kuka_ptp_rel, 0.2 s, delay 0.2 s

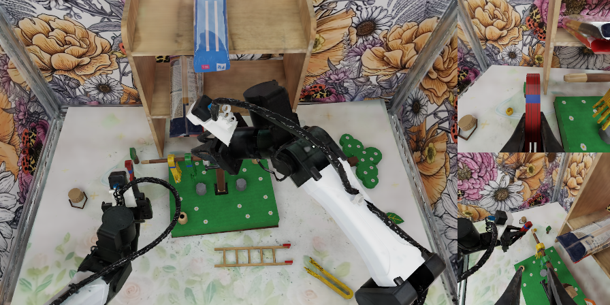R joints 36 109 122 -49 -30 -19, 365 58 355, 29 82 -50, 94 -34 0, 30. L joints -20 73 27 32 -25 -6, 375 238 176, 97 9 -23, 9 -100 -1, 14. Camera -8 14 926, 53 -2 -85, -2 -100 1

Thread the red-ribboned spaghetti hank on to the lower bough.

R: GRIP(30.0)
L: PTP_REL {A1 -0.81, A2 0.44, A3 0.23, A4 -0.02, A5 -0.14, A6 0.17}
L: GRIP(9.5)
